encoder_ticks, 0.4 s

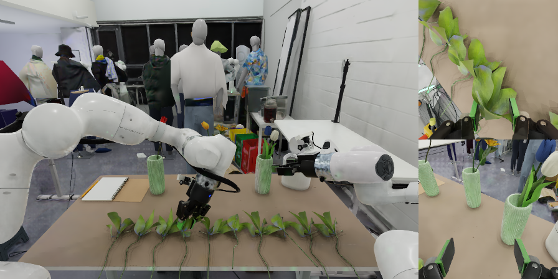R joints -107 57 103 -145 -143 180 85, 495 -286 217, 75 57 -34, 60 -80 -1, 83. L joints -2 31 -53 -102 29 90 -104, 372 68 44, -21 44 -87, 59 -65 -47, 43. Camera -304 -32 606, 94 1 -33, 1 -100 -1
833,2700,3223,393,416,4095,3017,83,2026,2397,1449,886,2373,3069,864,43

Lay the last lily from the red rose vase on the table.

829,2691,3225,395,421,4102,3017,83,2020,2408,1456,882,2384,3082,856,3
